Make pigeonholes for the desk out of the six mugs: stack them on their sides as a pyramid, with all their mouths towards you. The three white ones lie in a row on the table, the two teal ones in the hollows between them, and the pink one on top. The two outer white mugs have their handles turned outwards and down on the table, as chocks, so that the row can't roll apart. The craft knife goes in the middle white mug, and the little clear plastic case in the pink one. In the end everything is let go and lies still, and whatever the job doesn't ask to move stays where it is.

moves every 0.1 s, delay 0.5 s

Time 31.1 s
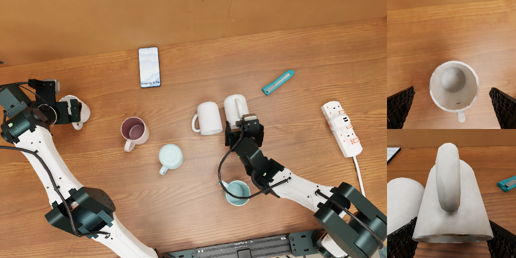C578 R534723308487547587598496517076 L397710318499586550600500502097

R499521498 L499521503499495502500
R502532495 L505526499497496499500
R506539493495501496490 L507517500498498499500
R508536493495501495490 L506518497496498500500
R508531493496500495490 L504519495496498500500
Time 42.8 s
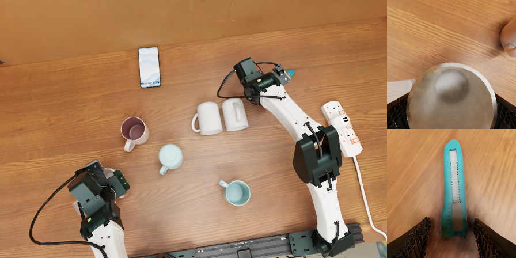C578 R566738341550579536562497422054 L430722261476588542588501548076

hold
R499499501500501501460 L500500500500500500519
R499499501500501501460 L500500500500500500519
R499499501501501501467 L500500500500500500516
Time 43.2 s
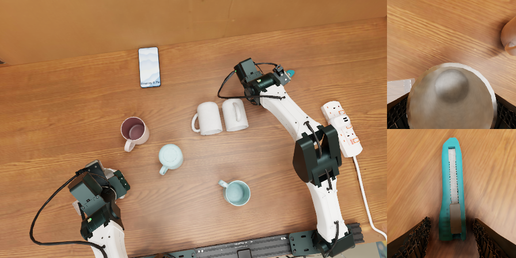C578 R567739341550579536562496422054 L430722261477588542588501548076

R499498501501500501469
R499499501500500501469
R499499500500500501469
R499493501 L499497500
R499488500501500501490 L498493499
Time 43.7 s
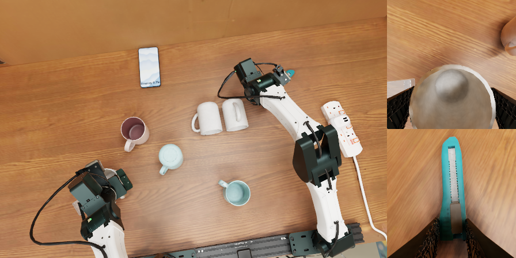C578 R567739341550579536562496422032 L430722261476588542588501548094

R500484501 L499485498
R501481501 L499476499
R505476499500499502490 L497460502503501503500
R508472498500498503490 L497450503503502504500
R513468496499496504490 L498459504497507504500
R517465493498494504490 L498472506492512505500
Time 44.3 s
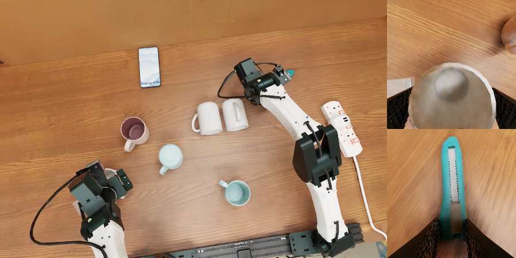C578 R567739341550579536562496422032 L431723260478589539588500548094

R519462490497491504490 L497483506487516504500
R520462490498489504490 L498490505484518504500
R522461488498486504490 L496492505484519504500
R524461486499485503490 L495491506484520503500
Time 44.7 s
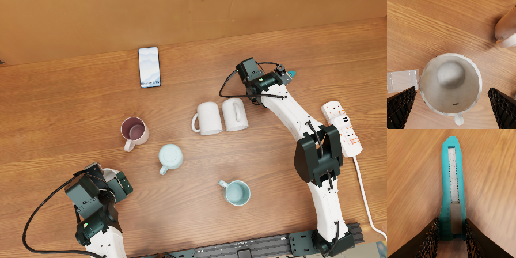C578 R568739340549581533563494422032 L432714258479590538588500547094

R524461485500483502490 L494491506484520502500
R524461485501483502490 L494491507484520502500
R524462484501482501490 L494491507484520502500
R524463484502482501490 L494491507484520501500
